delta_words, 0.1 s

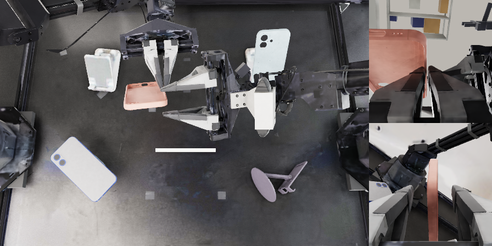R -33 539 193, -99 -7 -15, -8 -61 79, 38. L -48 605 254, 12 12 -99, 99 7 13, 2. Camera 805, -1 96 28, 100 1 0

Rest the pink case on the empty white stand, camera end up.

R left 8 up 3 near 1 tipaway 0 close 1 L right 0 close 2
